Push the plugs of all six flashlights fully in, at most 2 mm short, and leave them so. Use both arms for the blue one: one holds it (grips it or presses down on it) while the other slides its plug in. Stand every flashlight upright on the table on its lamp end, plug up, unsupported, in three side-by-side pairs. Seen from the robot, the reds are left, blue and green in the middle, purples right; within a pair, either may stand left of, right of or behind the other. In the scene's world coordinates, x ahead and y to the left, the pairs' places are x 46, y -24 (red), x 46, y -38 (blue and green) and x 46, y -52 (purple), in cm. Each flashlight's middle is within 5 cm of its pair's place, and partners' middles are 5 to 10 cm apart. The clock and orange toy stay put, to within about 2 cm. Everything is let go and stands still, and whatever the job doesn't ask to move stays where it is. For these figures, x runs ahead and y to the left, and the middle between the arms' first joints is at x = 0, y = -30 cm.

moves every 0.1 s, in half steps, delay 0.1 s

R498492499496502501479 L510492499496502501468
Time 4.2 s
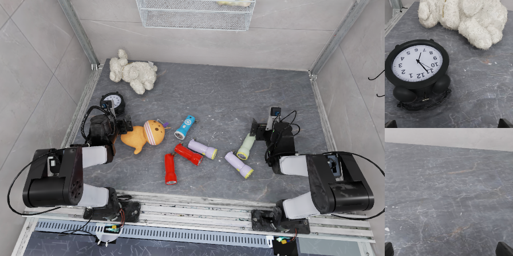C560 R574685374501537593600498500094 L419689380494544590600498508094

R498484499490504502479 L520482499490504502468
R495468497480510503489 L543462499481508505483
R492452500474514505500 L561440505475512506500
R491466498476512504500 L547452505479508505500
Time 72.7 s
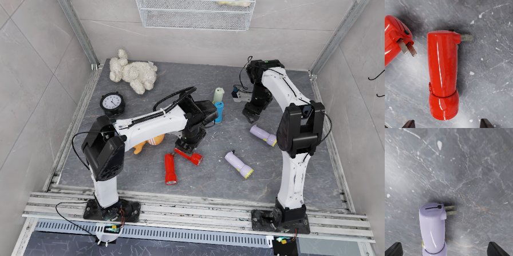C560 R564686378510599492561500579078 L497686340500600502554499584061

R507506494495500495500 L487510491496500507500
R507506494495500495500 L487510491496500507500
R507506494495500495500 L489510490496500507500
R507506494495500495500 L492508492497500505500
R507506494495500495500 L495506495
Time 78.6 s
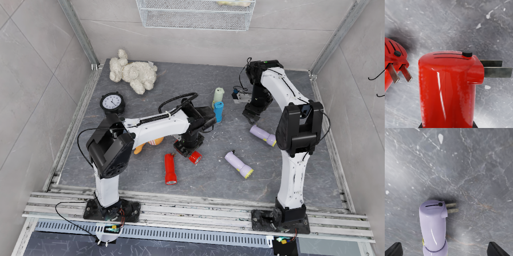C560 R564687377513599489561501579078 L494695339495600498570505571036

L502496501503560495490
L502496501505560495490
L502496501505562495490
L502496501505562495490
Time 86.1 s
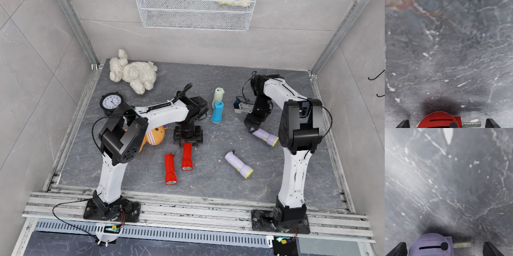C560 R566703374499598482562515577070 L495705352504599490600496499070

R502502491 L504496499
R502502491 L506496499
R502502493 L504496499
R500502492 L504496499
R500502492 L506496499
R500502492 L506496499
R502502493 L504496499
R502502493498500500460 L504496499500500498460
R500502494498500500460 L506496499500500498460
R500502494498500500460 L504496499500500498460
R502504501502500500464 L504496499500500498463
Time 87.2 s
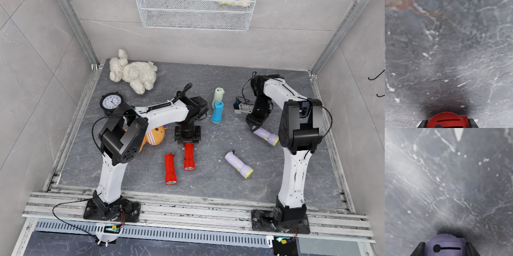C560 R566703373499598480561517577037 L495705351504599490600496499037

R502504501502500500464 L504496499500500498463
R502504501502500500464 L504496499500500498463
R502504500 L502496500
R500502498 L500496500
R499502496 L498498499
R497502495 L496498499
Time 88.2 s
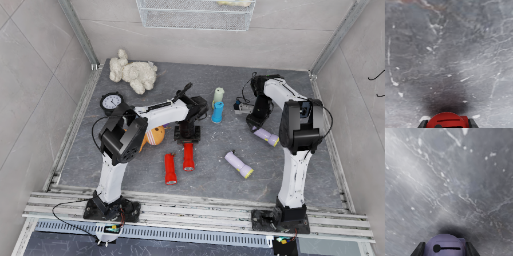C560 R566701372499598478561518577037 L495703351503599489600497499037

R499400502 L498406499
R500436494 L492450492
R502468485 L488492487
R501484489 L491510490
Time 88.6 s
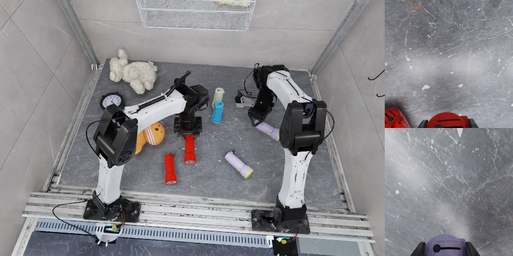C560 R565692373499598479561517577037 L496691353506599492600494499037

R500490494 L492516492
R500492498 L495518495
R499488504508500500490 L500514498
R500486506508500500490 L502508501
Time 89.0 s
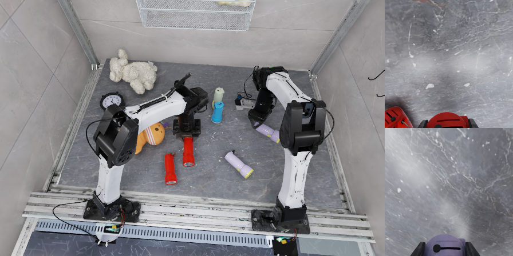C560 R566694372499597477561519577037 L495693351504599490600496499037

R500482506508500500490 L502506501
R500478508508500500490
R500478506508500500490
R500478506508500500490
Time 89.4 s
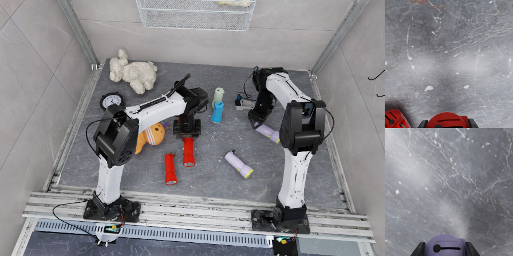C560 R566694372499597477561519577037 L495693351504599490600496499037

R500478506508500500490
R500478506508500500490
R499478504508500500490
R499478504506500500490
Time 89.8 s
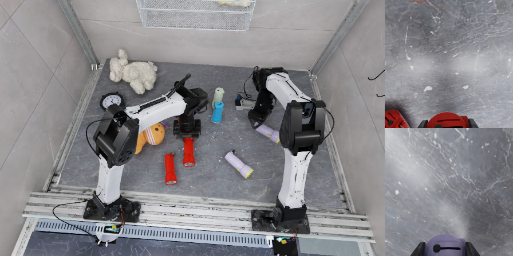C560 R566694372499597478561519577037 L495693351505599490600495499037

R499482504
R500486502
R500486502
R500486502
R500486502
R500486502
R500486502
R500486502
R500488502
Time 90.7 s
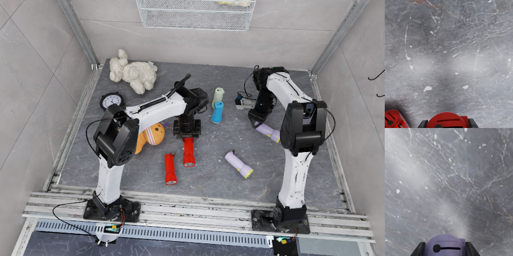C560 R566693372499598479561517577037 L495693351505599490600495499037

R500492502
hold
hold
hold
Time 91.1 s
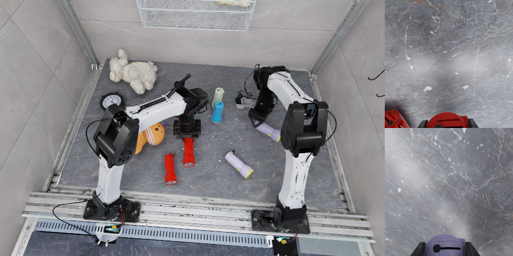C560 R566692372498598480561517577037 L495694351505599490600495499037

R499494504504502501490 L499496504506500500490
R500490506509504504490 L499492511510500499490
R497480513521510509490 L498480523525500500490
R494476518530516513490 L499464535537498499490
R494472524539520517490 L500448548549498498490
R495472536544524520490 L504436557557500498490
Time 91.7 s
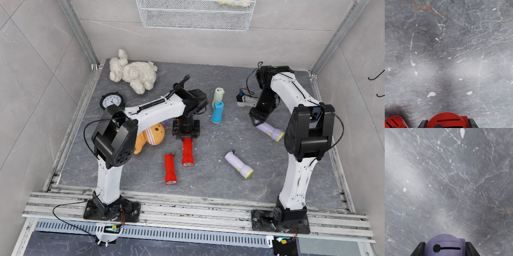C560 R565688372495599489563512577037 L494694353504600496600496499037

R495474545549526522490 L505434561563498496490
R492474550550526524490 L502438565564496498490
R491472554552526524490 L502438565565496498490
R490470558552526526490 L506434571565496498490
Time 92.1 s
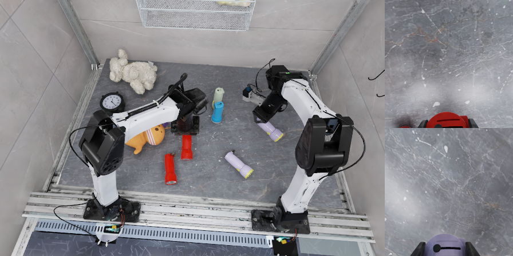C560 R565682373486598510570503571037 L493687359504598520600497496037

R489466561554526525490 L506432573567496497490
R491464560556526527490 L507426575569496497490
R492458564556526527490 L507422575571496496490
R492454566558526526490 L507418575573498496490
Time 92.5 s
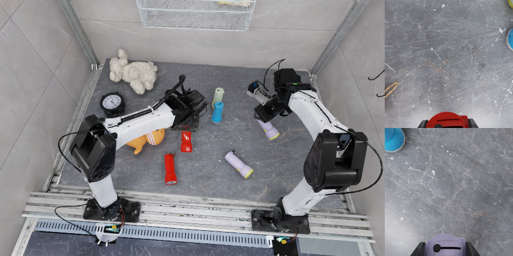C560 R565677376478592533578496562037 L492683366503590544600499495037

R493448570560526526490 L509412574573498494490
R493446568560526526490 L509408574573496494490
R495442569563526527490 L511404576574496491490
R495436569563526527490 L511402576576496491490
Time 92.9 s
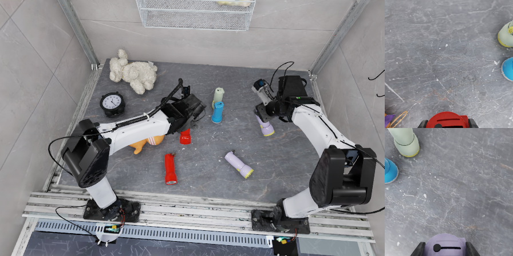C560 R564673379475580555585491551037 L492678373503575566600502494037

R495434569565526527490 L510408580576496491490
R495430569567526526490 L510410586578496488490
R498436573569526526490 L508418597578496488490
R496442573569526526490 L506428604577494486490
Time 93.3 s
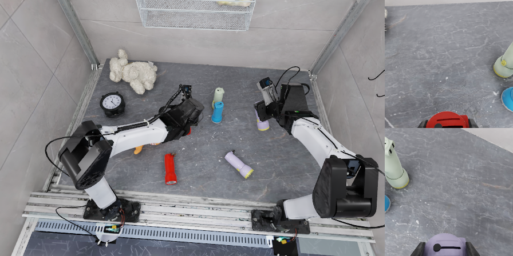C560 R564669383475563573592491538037 L493674381506555583599504490037

R495448576571526525490 L502442611577492486490
R495454578573528527490 L499452608576492489490
R497462577571528527490 L500462597571494488490
R498462573573528527490 L500464587568496484490
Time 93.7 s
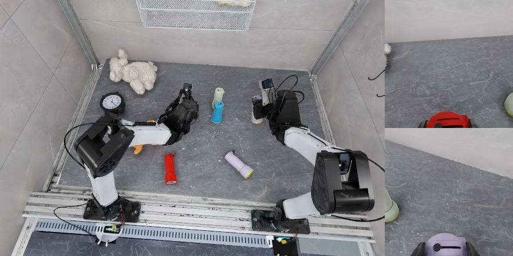C560 R563670390479543588596493526037 L493677396506531595599508491037

R502460564570526523490 L500474564558496483490
R503456553566524522490 L503478545547498482490
R506456540559520520490 L504494530533500485490
R505450526548514517490 L503494520522500490490
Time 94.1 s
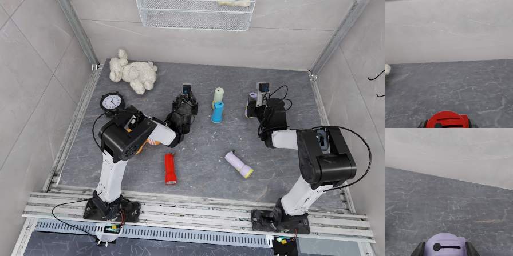C560 R562675398486524596599496516037 L492679405505510599600506494037

R504460515540510512490 L502494514514500492490
R502472510534508510490 L501494510509500496490
R500488508527506508490 L500494508507500496490
R499498504520506507490 L500494508505498495490
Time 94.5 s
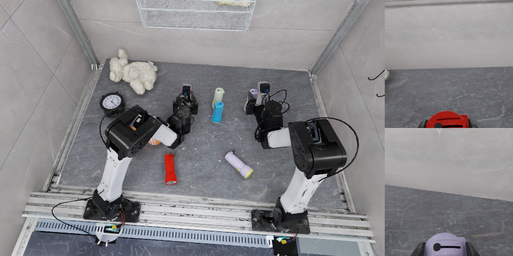C560 R563674401489513599599497511037 L493679406506504600600505494037

R501494504520504507490 L500494508505498495490
R501490504520504507490 L500494508505498495490
R501492504520504507490 L500494508505498495490
R501494504520504507490 L500494508505498495490
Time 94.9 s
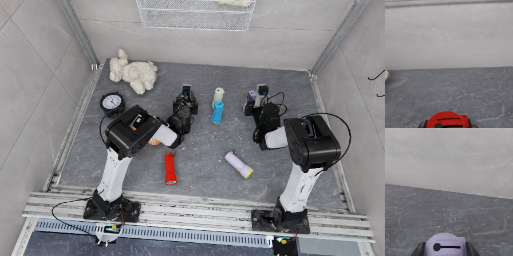C560 R563677402490511599599498511037 L493679406506504600600505494037

R500494502518504508490 L500494508505498495490
R500494502514504507490 L498494509505498495490
R500494500512504505490 L497494505505498495490
R500494500512504505490 L497496503
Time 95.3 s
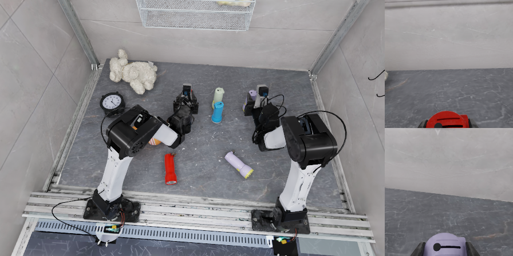C560 R563677402490508599599498510037 L493679407505503600600504494037

R500494500512504505490 L499496502
R500494500512504505490 L499496502
R500494500510502506490 L499496502
R500494500510502506490 L499496502
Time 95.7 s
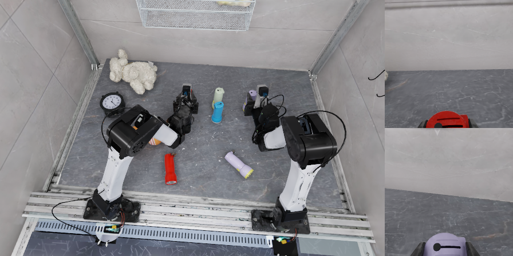C560 R563677402490507599599498510037 L493679407505503600600504495037

R500494500510502506490 L499496502
R500494500510502506490 L498496500
R500494500509502504490 L498496500
R500494500509502504490
R500494500509502504490
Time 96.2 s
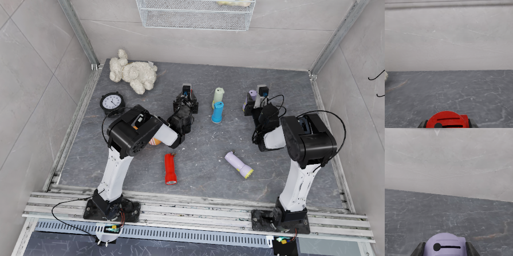C560 R563677402490507599600499510037 L493679407505502600600503495037

R500494498509502504490
R500500500509502504490 L500502500
R500506498509502504490 L500508500
R500506498509502504526 L500510500500500500525
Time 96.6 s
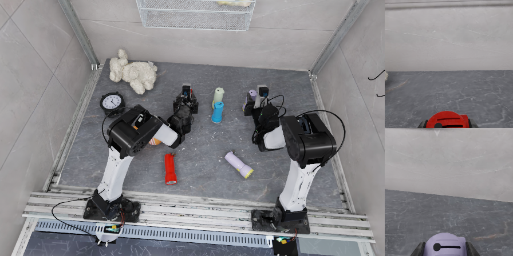C560 R563677402490506599600499510037 L493679407505502600600503495037

R500508498507502502526 L500510500500500500525
R500506498505502503523 L500508500499500502523
R500496498507502502500 L500500500
R499480488504502501500 L501482487496502499500
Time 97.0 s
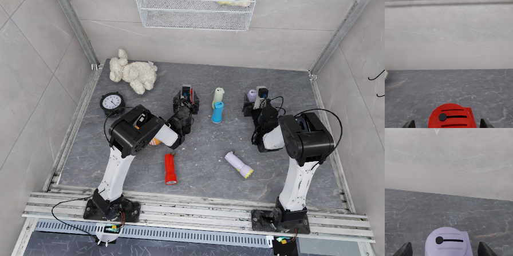C560 R563679402490506599600499510061 L493680408505502600600503495061

R501470479500500500500 L500470477493502498500
R500452459490496494500 L496454452482502494500
R496438445483492492500 L492432430475502492500
R491452440472490487500 L492436411468504488500
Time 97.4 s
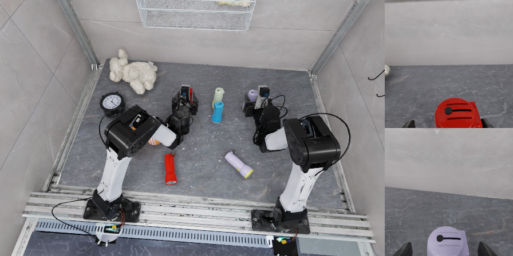C560 R563674399490509599599499510061 L491679405505508600600502495061

R486484444463488483500 L489460402459506486500
R487528456461490485500 L486504421461504493500
R479552460454488483518 L479536419454504497508
R475550461452486483518 L481548410448504499508
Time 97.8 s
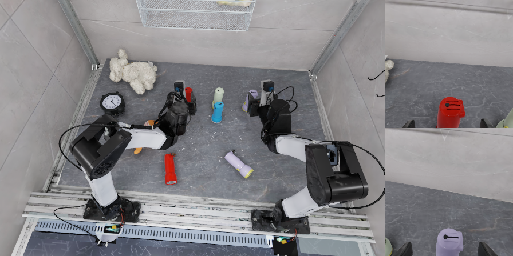C560 R562666391487522597599495515065 L490667394508518598599491493063

R477526469465486486509 L485540417454506499505
R476504469470486487500 L483524411455506495500
R475506467467486486500 L477526405452506492500
R477506473472488487500 L480528414458506496500
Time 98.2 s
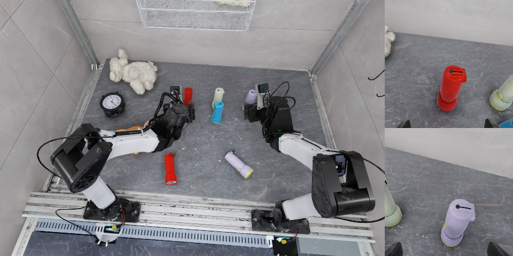C560 R560670386484543589597492522078 L488670384511537592599487494069

R477504469469486485500 L477528405455506495500
R478508462467486484500 L475532397451508494500
R479506468474488486500 L479530410458506496500
R477504467472486487500 L476524405457506494500
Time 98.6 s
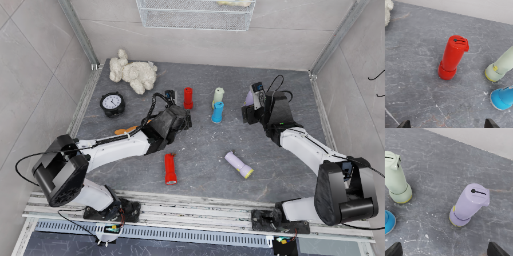C560 R556671382482558579595490529078 L485672373515553583598480495069

R478506464467486486500 L474526397453506494500
R482500472474488488500 L477520409459506494500
R482502470472488487500 L473514404459506494500
R482514463467488486500 L472516398457506493500
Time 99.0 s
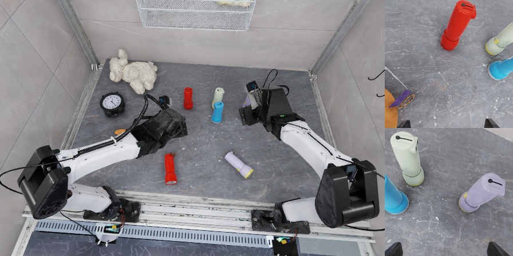C560 R553670377481570569592489536078 L483674362520567572597474497069

R482514470470488487500 L473516404459508494500
R482518470467488486500 L470514400459508492500
R483522465464488482500 L466518393457508493500
R484520469467488484500 L466518399459506494500
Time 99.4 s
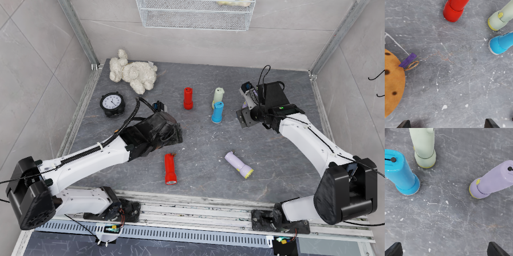C560 R550671372482581556589490544078 L480674351526577559595468500069

R483518465467488484500 L460522395455506495500
R484518463464488482500 L459528389453506495500
R485518467469490483500 L458530395456506499500
R483518467467488484500 L457530391454508497500
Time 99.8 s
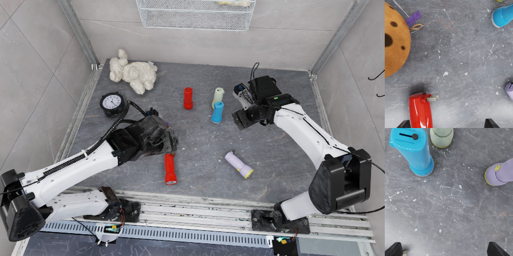C560 R547671368484590541586492551078 L477675339532584544593462503069

R484520463464488482500 L456528387451508496500
R486518469467490484500 L458528395456506497500
R484520461463488483500 L461536396456506497500
R482520453458486480500 L467546395454506497500
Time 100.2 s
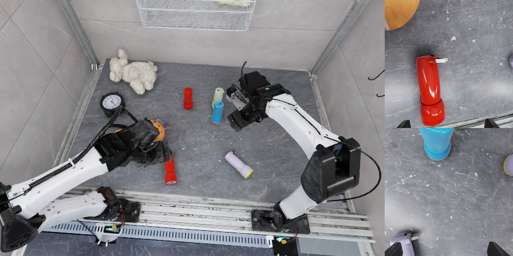C560 R543672364488596525583495556078 L473676326538588528591459507069

R479520450453484479500 L481570412460504498500
R477520444451482478500 L497584433469504500500
R480522439448482476500 L503562456479502499500
R482520437446482475500 L508528473489502499500
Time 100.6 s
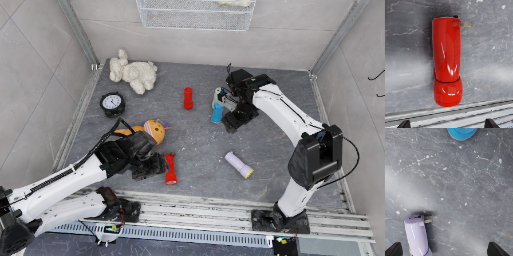C560 R539674359496600504578500563078 L471687316538592512591461514069

R485530436449484478500 L507504486
R492538438454486481500 L500500485
R499534447465490484500 L496502485
R500532461477494489500 L494504483
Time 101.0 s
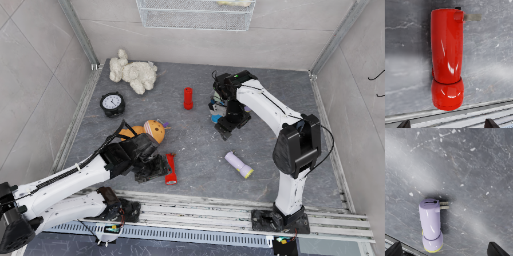C560 R535678352506598484573506568078 L472688315539591510590460515069

R501532473484496494500 L494504483
R502536477487498497500 L494504483
R503540479489498497500 L494504483
R500538484491498498500 L492504484
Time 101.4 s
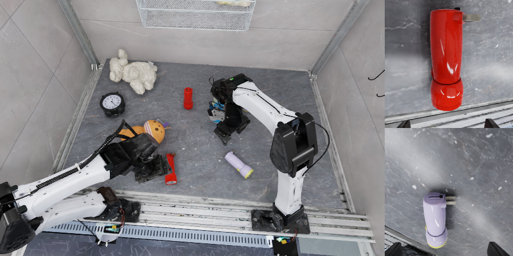C560 R536681348509597478573509568078 L472688315539591511590459515069

R497534488493498498500 L492504484
R495532489494496500500 L492504484
R497534486494496500500 L492504484
R497530486493498498500 L492504484
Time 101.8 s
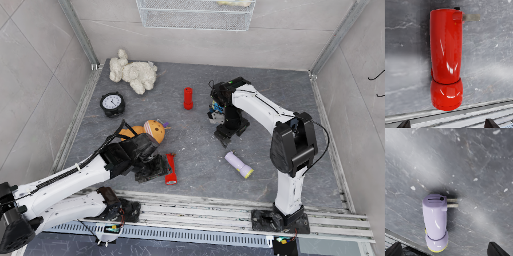C560 R536684347510597477573509568078 L472688315539591510590459515069

R497524488494498500500 L492504484
R496518493 L492506484
R498518492494498500500 L491508488
R498518490493498498500 L491508490
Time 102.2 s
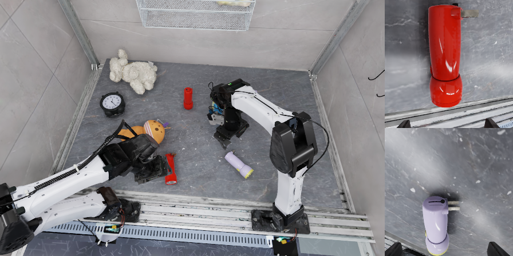C560 R536685347510597477572509568078 L472688315540591510590459514069

R499516490493498498500 L492508492
R499516490493498498500 L492506492
R499516490493498498500 L494506491
R499516490493498498500 L494506491
R499516490493498498500 L494506493
R500516492493498498500 L492506494
R500514494 L492506494
R499510496 L492506494
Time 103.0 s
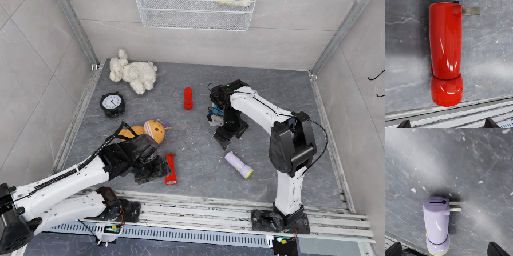C560 R536686346511596475572510568078 L472688314540591510590459514069

R499506496 L492506494
R499504496 L492506494
R500504498 L494506493
R500504498 L495504495
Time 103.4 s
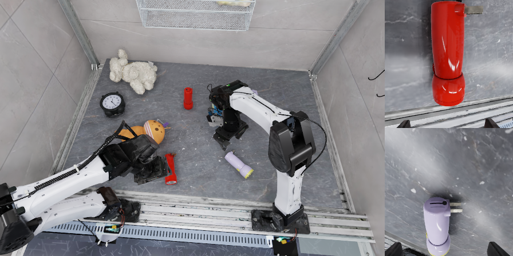C560 R535687346511596475572510569078 L472688314539591509590460514069

R501504498
R501504498
R500504498
R501504498
R500504498
R500504498
R501504498 L513510503500500508500
R501504498 L524520506499502519500
